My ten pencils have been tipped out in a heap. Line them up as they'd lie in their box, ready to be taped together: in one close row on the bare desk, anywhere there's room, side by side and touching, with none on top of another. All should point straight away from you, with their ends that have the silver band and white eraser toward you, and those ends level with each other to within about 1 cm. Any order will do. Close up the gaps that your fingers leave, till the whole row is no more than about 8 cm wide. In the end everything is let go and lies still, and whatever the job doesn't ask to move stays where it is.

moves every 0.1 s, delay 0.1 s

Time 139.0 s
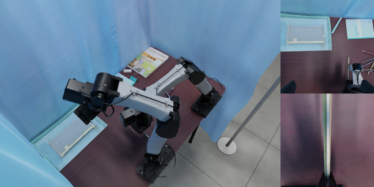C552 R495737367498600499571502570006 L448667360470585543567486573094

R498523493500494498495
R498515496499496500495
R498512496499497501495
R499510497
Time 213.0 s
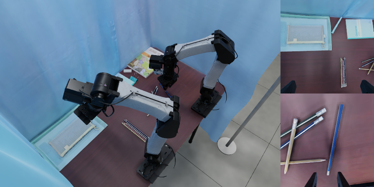C552 R534733434504600497584498554033 L448667360470585543567486573094

R500504509503508505500
R497500506503504505500
R499499505503502504500
R501499504503501503500
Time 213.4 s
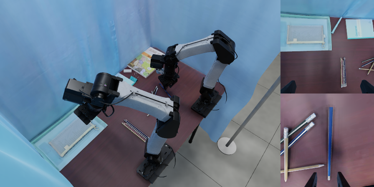C552 R534735435502600496587500549033 L448667360470585543567486573094

R502499504503501502500
R502499504502501502500
R502499504502501502500
R502499504503501502500
R502499504503501502500
R502499504503501502500
R502499504503501502500
R502499504503501502500
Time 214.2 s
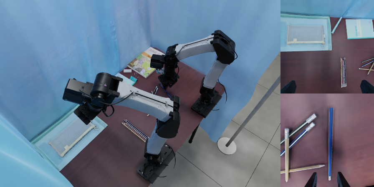C552 R533735435502600496588500548033 L448667360470585543567486573094

R502499504503500502500
R502499505503500502500
R502499505503500502500
R502499504503500502500
R502499504503500502500
R502499505503500502500
R502499504503500502500
R502499504503500502500
R502499504503500502500
R502499504503500502500
R502499504503500502500
R502499504502500502500
R501500504
R501501504
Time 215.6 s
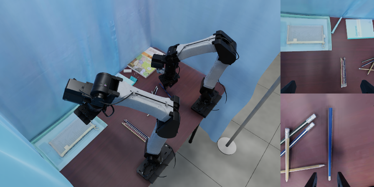C552 R534734435500600497588501548033 L448667360470585543567486573094

R500501503
R501501503
R501501503
R501511503
R502520504502500500500
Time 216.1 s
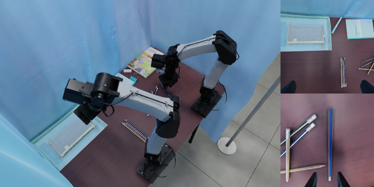C552 R533735435499600497588502548033 L448667360470585543567486573094

R502529504
R499532504
R496528505
R494523505
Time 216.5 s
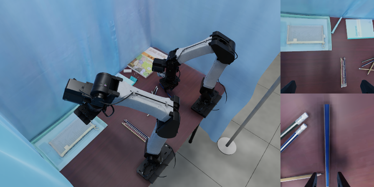C552 R535742435501600498588500548033 L448667360470585543567486573094

R494517505
R495514505
R498512504
R499510503
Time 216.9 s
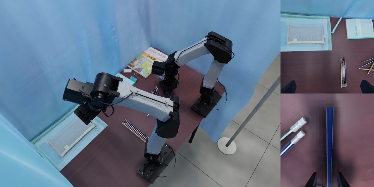C552 R534747435499600498588502548033 L448667360470585543567486573094

R500507503
R501504503
R501503503
R502503502
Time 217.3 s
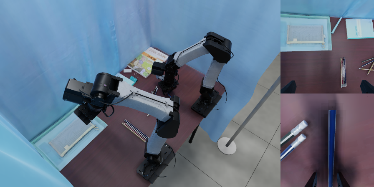C552 R534748436498600499588502548033 L448667360470585543567486573094

R502503502
R502503502
R502503503
R502503503
R502502502
R501502502
R501502502
R501502502
R501502502
R501502502
R501502501
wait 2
R500501501500499500467
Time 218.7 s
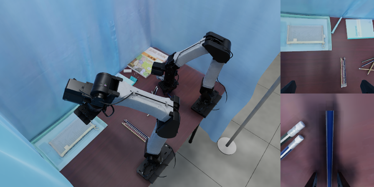C552 R534749436499600499588501548033 L448667360470585543567486573094

R500501501500499500467
R500501500500500500488
R500501499500500500495
R500501499500500500495
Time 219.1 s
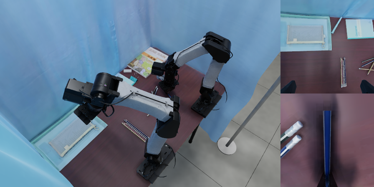C552 R534749436500600499588500548006 L448667360470585543567486573094

R500501499500500500495
R500491500
R500481500
R499467500
R498456500
R495459493500499501495
R495468486499498499495
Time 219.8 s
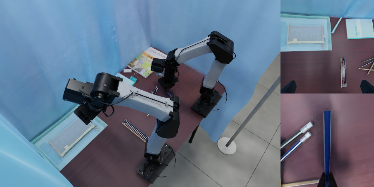C552 R532741437498600500588502548006 L448667360470585543567486573094

R488478470498496497495
R478482458499494497495
R465486446499493498495
R458489440499493499495
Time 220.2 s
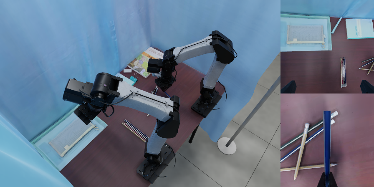C552 R526734427498600500583501556006 L448667360470585543567486573094

R454493435499493499495
R451495432499493499495
R451500433499494499495
R453503435500494499495
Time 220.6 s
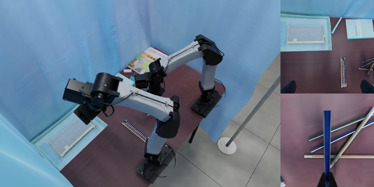C552 R509733405499600499574501567006 L448667360470585543567486573094

R460508442500494498495
R466511448500495498495
R477516463500496498495
R486520474500498498495
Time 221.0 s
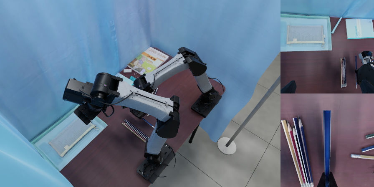C552 R494737386498600499567502574006 L448667360470585543567486573094

R495521487
R497520492
R497516494
R499516495
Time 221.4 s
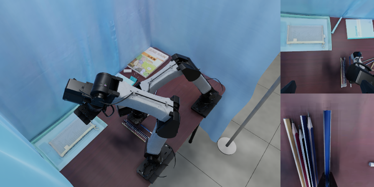C552 R491744382500600499566500575006 L448667360470585543567486573094

R501515496
R501514496
R501508496
R502503496
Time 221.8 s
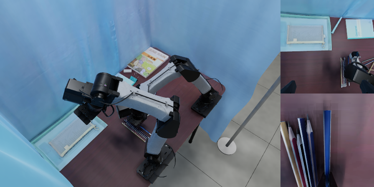C552 R491747382499600499566501575006 L448667360470585543567486573094

R503501496
R503501497
R503501496
R503501497
R503501497
R503501497
R503501497
R503501496
R503501497
R503501497
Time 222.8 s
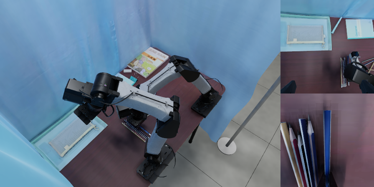C552 R490748382499600499567501575006 L448667360470585543567486573094

R503501498
R503501498
R503501498
R503501498
R503501498
R503501498
R502501499
R502501500
R502501500
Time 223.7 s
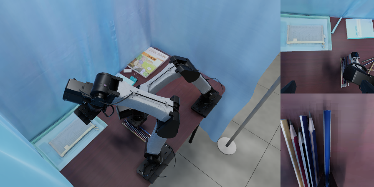C552 R491748381499600499567501575006 L448667360470585543567486573094

R502501500
R502501500
R502501500
R502501500
R502501500
R502501500
hold
hold
R501500501500500499514
R500501501500500499505
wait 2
